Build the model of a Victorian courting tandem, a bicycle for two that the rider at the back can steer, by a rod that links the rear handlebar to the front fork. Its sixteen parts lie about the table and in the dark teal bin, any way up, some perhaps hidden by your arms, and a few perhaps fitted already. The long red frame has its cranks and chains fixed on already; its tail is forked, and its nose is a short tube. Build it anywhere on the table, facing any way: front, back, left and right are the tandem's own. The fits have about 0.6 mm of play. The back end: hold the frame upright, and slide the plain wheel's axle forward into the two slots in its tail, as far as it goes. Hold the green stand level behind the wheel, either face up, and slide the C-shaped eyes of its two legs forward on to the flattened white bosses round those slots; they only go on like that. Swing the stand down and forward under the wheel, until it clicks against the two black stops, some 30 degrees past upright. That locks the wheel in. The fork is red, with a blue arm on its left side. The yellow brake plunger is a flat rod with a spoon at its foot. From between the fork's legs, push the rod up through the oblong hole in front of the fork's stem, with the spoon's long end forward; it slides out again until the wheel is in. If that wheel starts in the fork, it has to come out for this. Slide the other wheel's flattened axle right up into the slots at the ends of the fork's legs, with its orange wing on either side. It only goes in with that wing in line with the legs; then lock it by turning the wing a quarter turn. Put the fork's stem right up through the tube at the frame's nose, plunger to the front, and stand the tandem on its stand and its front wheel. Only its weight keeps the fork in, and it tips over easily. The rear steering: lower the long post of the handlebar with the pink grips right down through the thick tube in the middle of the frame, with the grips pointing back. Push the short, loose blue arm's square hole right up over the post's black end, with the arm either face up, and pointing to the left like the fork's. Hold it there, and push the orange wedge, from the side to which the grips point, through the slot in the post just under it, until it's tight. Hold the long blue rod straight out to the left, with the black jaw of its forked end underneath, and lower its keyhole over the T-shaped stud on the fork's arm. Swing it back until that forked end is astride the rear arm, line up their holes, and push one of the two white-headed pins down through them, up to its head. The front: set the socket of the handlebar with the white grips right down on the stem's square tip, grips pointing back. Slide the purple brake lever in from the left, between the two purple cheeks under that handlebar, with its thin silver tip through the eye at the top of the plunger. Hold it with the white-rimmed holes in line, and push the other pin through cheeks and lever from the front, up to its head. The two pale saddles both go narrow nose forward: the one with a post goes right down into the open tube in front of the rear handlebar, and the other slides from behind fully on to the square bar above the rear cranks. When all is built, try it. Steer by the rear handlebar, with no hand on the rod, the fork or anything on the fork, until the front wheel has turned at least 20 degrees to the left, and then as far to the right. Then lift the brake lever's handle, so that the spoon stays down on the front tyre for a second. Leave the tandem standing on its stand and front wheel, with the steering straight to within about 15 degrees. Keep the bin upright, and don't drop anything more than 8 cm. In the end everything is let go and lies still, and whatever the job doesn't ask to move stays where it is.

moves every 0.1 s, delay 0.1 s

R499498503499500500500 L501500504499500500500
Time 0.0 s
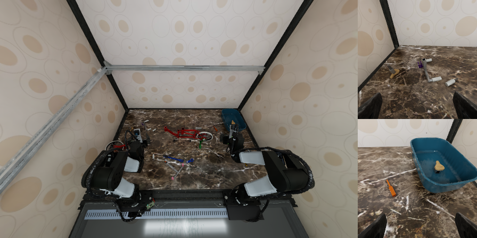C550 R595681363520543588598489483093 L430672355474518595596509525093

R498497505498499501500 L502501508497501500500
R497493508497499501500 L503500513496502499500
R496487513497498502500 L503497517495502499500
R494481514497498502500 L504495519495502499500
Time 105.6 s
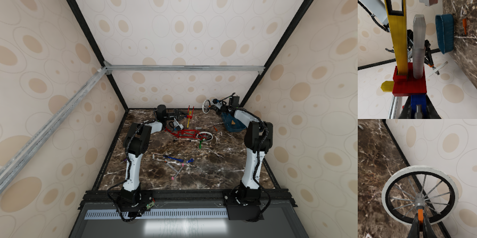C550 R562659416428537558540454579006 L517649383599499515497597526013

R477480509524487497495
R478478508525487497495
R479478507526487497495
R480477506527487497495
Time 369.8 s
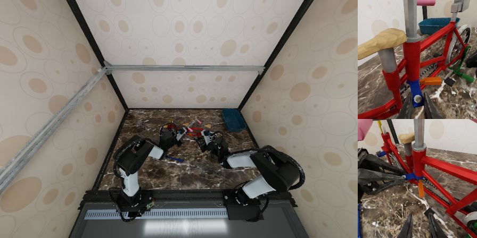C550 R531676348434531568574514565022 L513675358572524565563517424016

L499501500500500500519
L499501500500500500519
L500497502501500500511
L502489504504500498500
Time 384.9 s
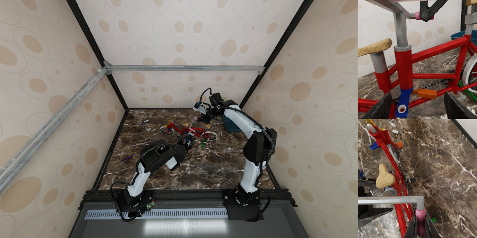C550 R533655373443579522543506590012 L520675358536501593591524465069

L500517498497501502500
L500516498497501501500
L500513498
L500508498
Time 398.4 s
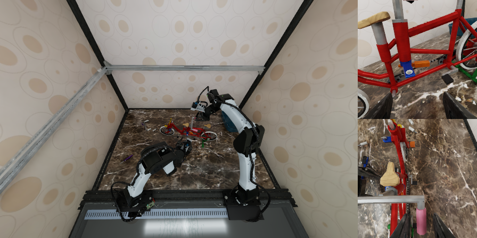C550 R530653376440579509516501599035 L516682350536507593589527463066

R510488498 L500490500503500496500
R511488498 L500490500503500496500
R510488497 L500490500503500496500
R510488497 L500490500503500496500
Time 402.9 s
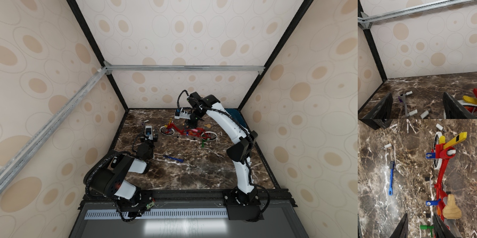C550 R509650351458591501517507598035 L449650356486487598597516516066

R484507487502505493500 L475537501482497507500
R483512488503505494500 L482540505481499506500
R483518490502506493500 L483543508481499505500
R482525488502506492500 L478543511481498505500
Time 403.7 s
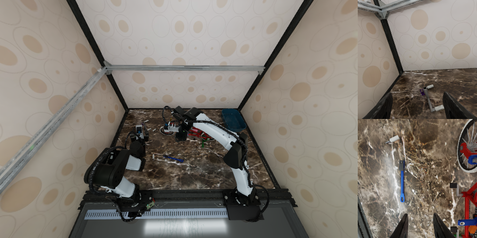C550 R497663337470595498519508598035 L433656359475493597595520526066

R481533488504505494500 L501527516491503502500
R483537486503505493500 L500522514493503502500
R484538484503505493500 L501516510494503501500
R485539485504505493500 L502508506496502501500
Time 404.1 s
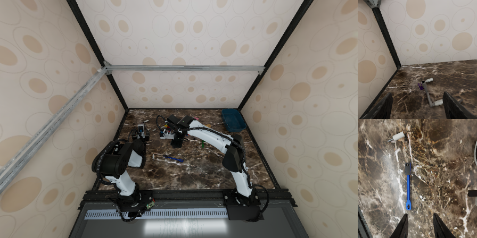C550 R491672329474597499521506598035 L432664363476500597595522523066

R488537488503504493500 L503504504498502501500
R490535491503504494500 L503504503497502501500
R492531494504504495500 L503504503497502501500
R496529495504504495500 L503504503497502501500
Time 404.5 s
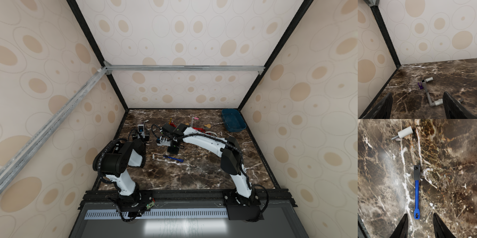C550 R488681323478598500522505597035 L432664364476499597595522523066

R496525496503503495500 L502505503497502501500
R496519499503503496500 L502506502497501501500
R497518502503502496500 L501507501496501501500
R499520503503502496500 L500507500496500501500
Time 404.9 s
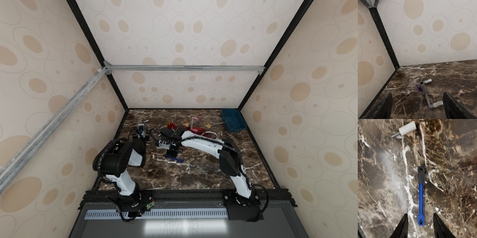C550 R487684322479598501523504597035 L433663364478498597595522522066

R500522502502502496500 L499508500496500501500
R500523501502502495500 L499508500496500501500
R498523501502501496500 L499508500496500501500
R498521502502501496500 L499508500496500501500
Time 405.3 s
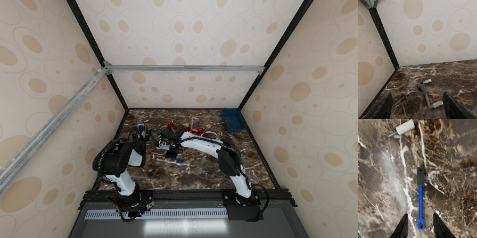C550 R486687322479598501524504597035 L433663364478498598595522522066

R499518502502501496500 L500508500496500500500
R500515502502501496500 L500506500
R501513501502501496500 L500504500
R501512501502501496500
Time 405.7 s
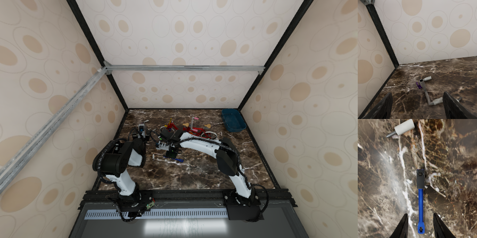C550 R486688322479598501524504597035 L433665364478501598595523521066

R502513501502501496500
R502513501502501496500
R502511500502501496500
R501508500501501497500
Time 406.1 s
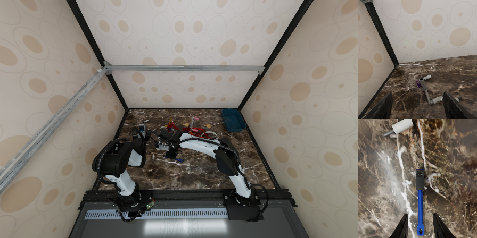C550 R486690322481598502524502597035 L433665364478502598595524521066

R501503501
hold
R500498501
R500498501
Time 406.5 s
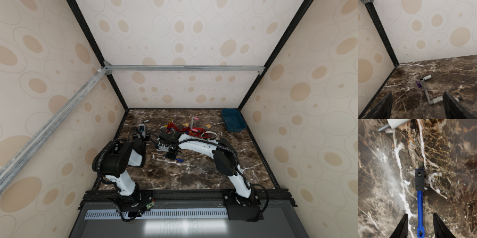C550 R486692322483598503525501597035 L433665364478502598595524521066

hold
hold
R500498500
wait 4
R498505500
R497511501
R496516501
R495520501
R497521500
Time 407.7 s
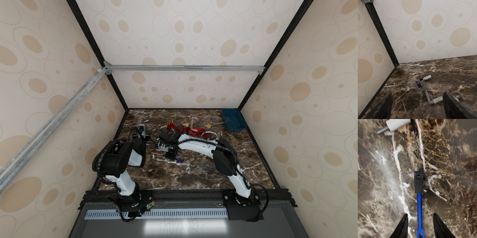C550 R485694323482598504525501597035 L433665364478502598595524521066

R498518500
R498516499
R498514499
R498515499
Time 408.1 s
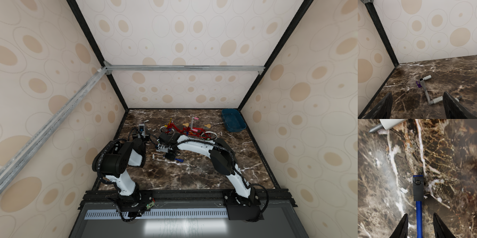C550 R485697323482598504525501597035 L433665364478502598595523521066

R499516499
R499517498
R500514498
R500511498
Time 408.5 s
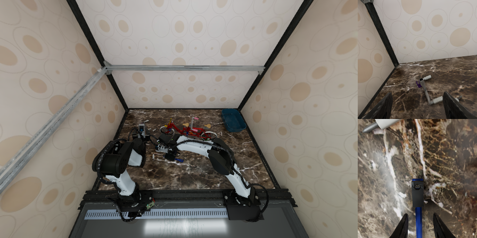C550 R484699323482598504525501597035 L433665364478502598595523521066

R500508498
R500508498
R500507498
R500505498
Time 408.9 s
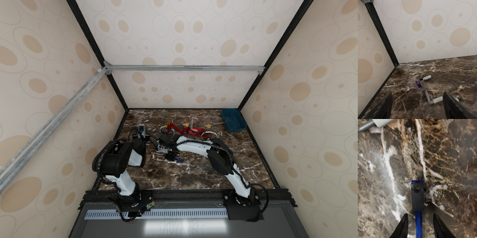C550 R484701323482598504525501597035 L433665364478502598595523521066

R500502498
hold
hold
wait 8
R500499499501500500465
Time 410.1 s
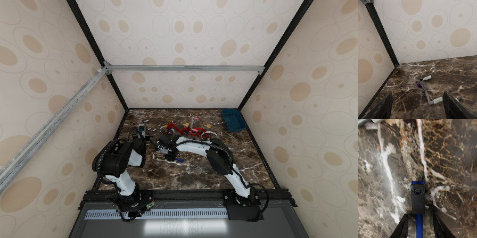C550 R484702323483598504525501597035 L433665364478502598595523521066

R500499499501500500465
R501499498500500500486
R502496498499500499492
R502497498499500499492
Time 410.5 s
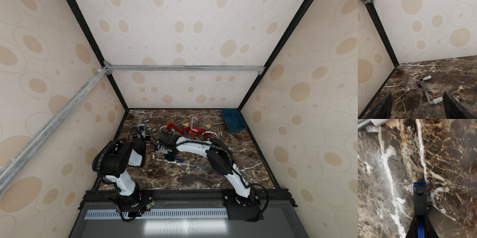C550 R484702323482598505525500597009 L433665364478502598595523521066

R502497498499500499492
R502492498
R502487499
R502480500
R502474503
R500468504
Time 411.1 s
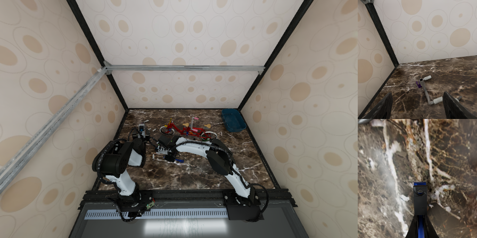C550 R485702321485599502524501597009 L433665364478502598595523521066

R497463506502501502492
R496466506502501503492
R497471506502501503492
R498475506502501503492
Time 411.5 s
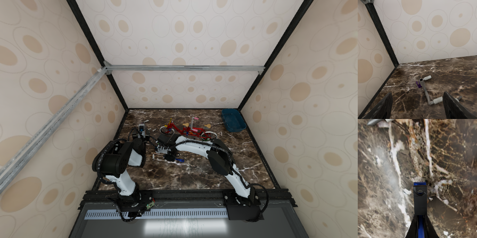C550 R485699321486599502524502597009 L433665364478502598595523521066

R497475507503501504492
R496475508503501504492
R495475508503501505492
R495476508503501504492
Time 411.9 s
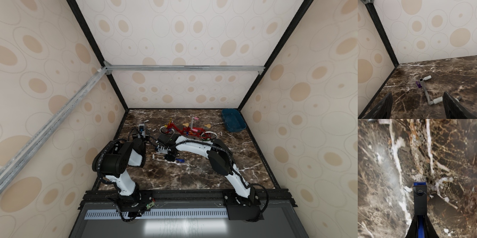C550 R485698321486599501524502597009 L433665364478502598595523521066

R497482507502501503492
R499492504
R502501501
R503505500
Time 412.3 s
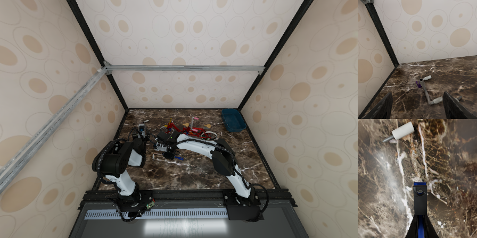C550 R483691322482598504524501597009 L433665364478502598595523521066

R502505501
R502505501
R501505501
R501505501
R501504501
R501505501
R501504500
R500504500
R500504500
R500504500
R504498503499503501492 L506498500501502503500
R508492506499505503492 L512495500501504505500
R514483510498509506492 L520492499501508508500
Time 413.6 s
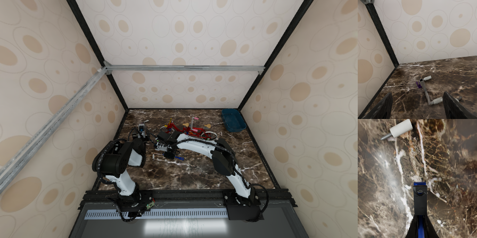C550 R484691323483598504526501597009 L433665364478501598595524521066

R518472512497511508492 L527491499501511510500
R518455513497513513492 L533488497502513513460
R517446514497514516492 L537489496502514514460
R512456507498511513492 L530493495501512512476
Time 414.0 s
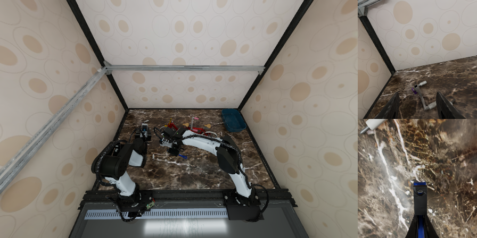C550 R492688327480598503538505593009 L440661364487497599594530513038

R514461505497511513492 L530492493502512513500
R517464504496511513492 L532492491502513515500
R517467502495510512492 L532493491502513514500
R519460505497512514492 L534493489503514515500
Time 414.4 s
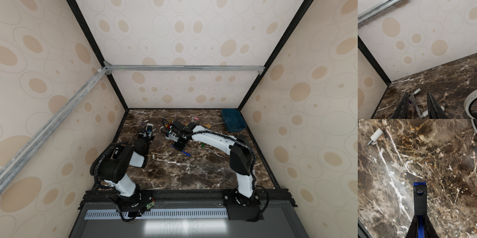C550 R499677331470595503550513586009 L449656364501492600591541503025

R521457504497513515492 L536494487503514516500
R519462500497511514492 L533496487503513515500
R520461500497512515492 L535495485504513516500
R521461499497513516492 L535495485505513517500
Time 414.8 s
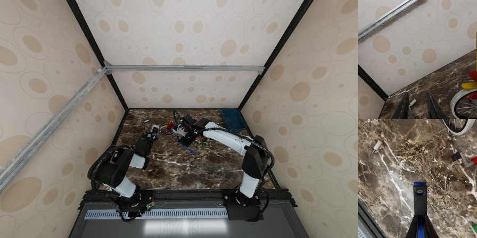C550 R507667334461592506560521577009 L459652361514488598585552494025

R519466498497511514492 L532497485504512515500
R520464497498511515492 L532496484506513515500
R521463496498512516492 L533496482506513516500
R519469494497510515492 L530498484505512515500
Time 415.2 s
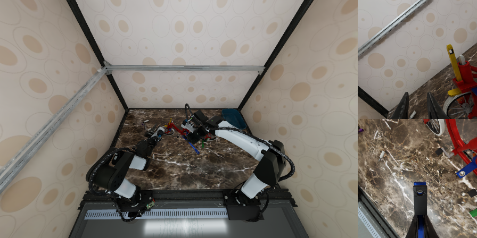C550 R517660334453588509568530566009 L468649358527484595576564489025

R521466494498511516492 L534497482507513516500
R522466492498511517492 L537499481507514518500
R515474492499508514492 L530504484505512515500
R514473492500508514492 L532502483507512516500
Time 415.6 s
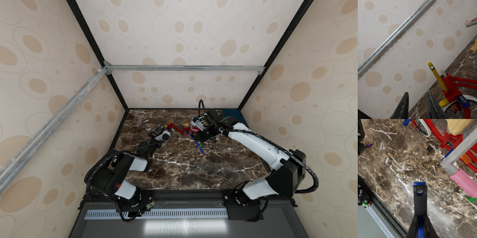C550 R527652333445582514574540555009 L478645353541481589566574486025

R513474491500507515492 L534503482508513517500
R516476489499508515492 L542501478510516519500
R517474490500509516492 L543499477512517519500
R511475491501507515492 L543499477513517520500
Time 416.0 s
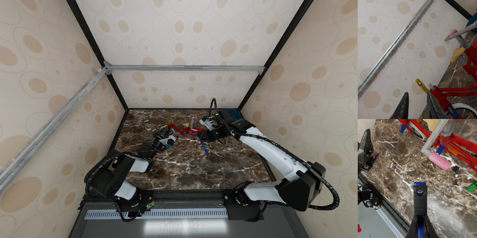C550 R534647331439577519575548545009 L488644348556480581552584485025

R508478491501505513492 L544501478513517520500
R502483494502502510492 L544504478513517520500
R497488497502500508492 L543507477513516520500
R494491498502498506492 L542510477514516520500
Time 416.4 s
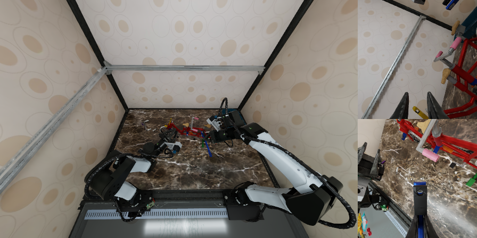C550 R537644329435573522574554540009 L500641342571478567536593493025

R494492499503498505492 L542513477514517519500
R495492500503498505492 L541515477514517519500
R495492500503498505492 L541519476513517519500
R496492500503498504492 L541522475513517519500
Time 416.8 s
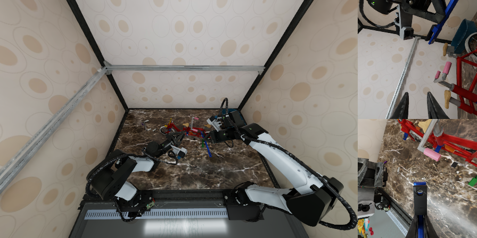C550 R536643328434572522573555540009 L512639335584478550522597506025

R497493500503498503492 L540524474513517518500
R498496500 L537525474513517517500
L534525474512516516500
L525523481508512513500
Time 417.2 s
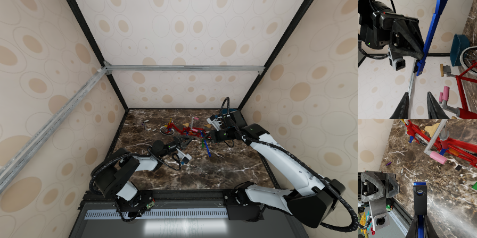C550 R535642328431569523571557542009 L521640328592481534513597518025

L522522483507511511500
L520523485506510510500
L518522486504509510500
L516521486503508509500
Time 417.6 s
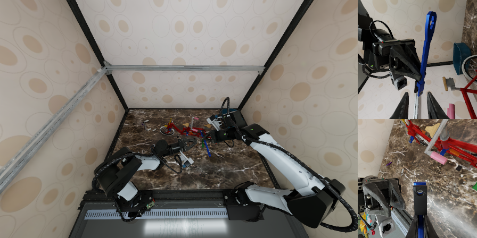C550 R535642328431569523571557542009 L527641323596484523509595529025

L514520488502507508500
L513519489502507508500
L512519491501506507500
L512520491500506507500
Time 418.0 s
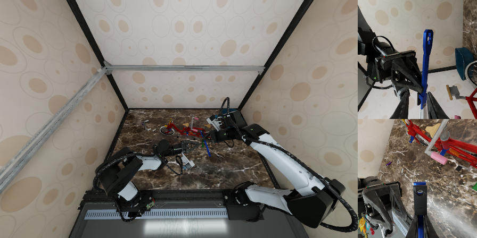C550 R535642328431569523571557543009 L530642319598485516508593535025

L512521491500506507500
L512520491500506507500
L510519493499505507500
L508519495498503507500
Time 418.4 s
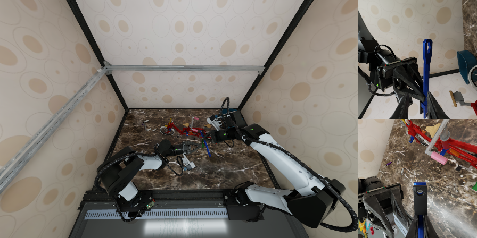C550 R535642328431569523571556543009 L532642317599486510509591540025

L506520497496502506500
L505519498496502506500
L505519499495502506500
L505518499495502506500
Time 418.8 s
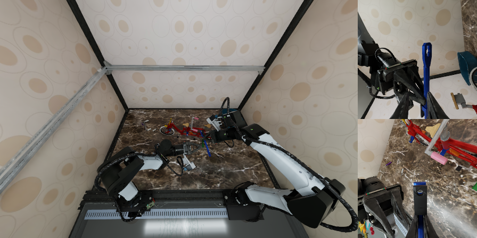C550 R535642328431569523571556543009 L532643316599487509508591540025

L504516499496501505500
L503511499497501503500
L502506500
L501502500
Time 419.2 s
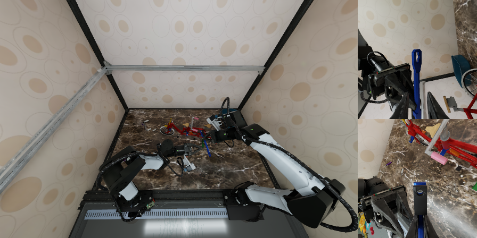C550 R535642328431569523571556543009 L533647316599492508504593537025

hold
L500497500
L500498500
L499498500
L499498500
L499498500
hold
L499498500
hold
L504497500
L510497500500499500500
L514496501
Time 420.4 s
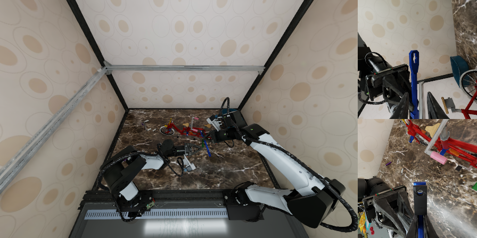C550 R535642328431569523571556543009 L534646315599492507505593537025

L515499502
L511504505497497502500
L510507506497496503500
L509507506497496502500
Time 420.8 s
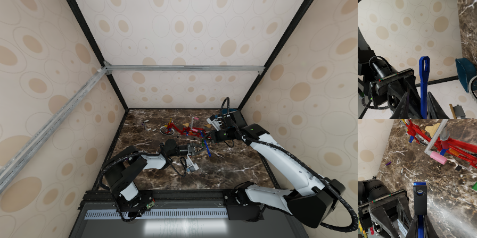C550 R535642328431569523571556543009 L538644314599490506507593537025

L508507506498497502500
L509507506498497502500
L509506506498497502500
L509505505498497502500
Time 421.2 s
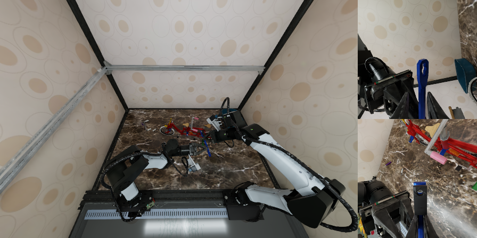C550 R535642328431569523571556543009 L541644315599491506506593537025

L506506505498497502500
L503507505498497502500
L502507505498497502500
L502506505499498502500
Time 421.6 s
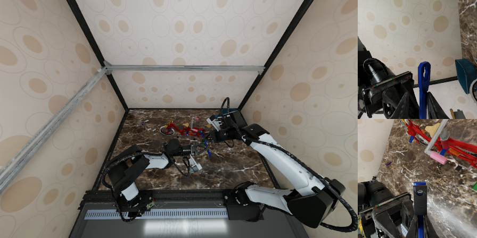C550 R535642328431569523571556543009 L542644315599491506506593537025

L502506505499498502500
L501506504
L500504503
L500502501
